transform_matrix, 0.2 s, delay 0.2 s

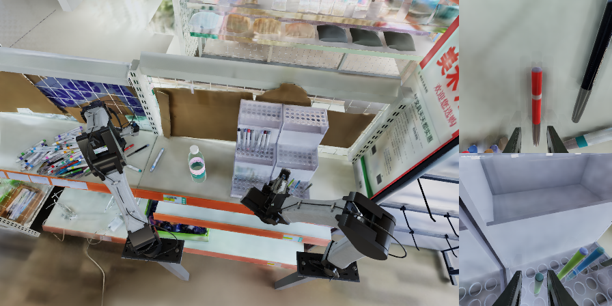R 262 -131 98, 87 -31 -38, -33 -94 1, 27. L 388 557 22, -1 1 -100, -68 -73 0, 27. Camera -157 44 926, 54 3 -84, 9 -100 2
right matrix: 0.364 -0.334 0.869 0.262 -0.121 -0.942 -0.312 -0.131 0.923 0.008 -0.384 0.098; gripper: 0.027
left matrix: 0.732 -0.681 -0.006 0.388 -0.681 -0.732 0.007 0.557 -0.010 -0.001 -1.000 0.022; gripper: 0.027

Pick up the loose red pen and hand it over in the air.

right matrix: 0.388 -0.295 0.873 0.252 -0.139 -0.955 -0.261 -0.124 0.911 -0.020 -0.411 0.102; gripper: 0.028
left matrix: 0.732 -0.681 -0.023 0.387 -0.681 -0.732 -0.005 0.555 -0.013 0.019 -1.000 0.013; gripper: 0.014
